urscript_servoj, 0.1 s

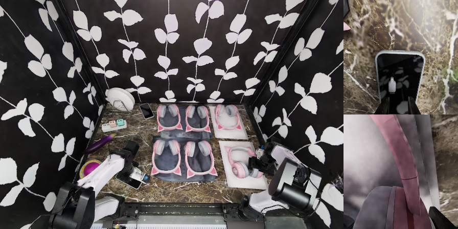R joints -29 86 47 -51 3 -11, 195 -427 45, -3 -5 -100, -33 -94 5, 70. L joints -16 70 37 -57 -1 96, 159 264 52, -1 2 -100, -93 37 2, 27. Camera -109 58 897, 64 -1 -77, 0 -100 2
servoj([-0.5148, 1.5059, 0.8210, -0.8912, 0.0583, -0.1935]) # right
rq_move(61) # right
servoj([-0.2707, 1.2276, 0.6410, -0.9943, -0.0248, 1.6698]) # left
rq_move(180) # left

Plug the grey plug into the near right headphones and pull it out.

servoj([-0.2660, 1.2111, 0.6592, -1.0060, -0.0044, 1.7005]) # left
rq_move(177) # left
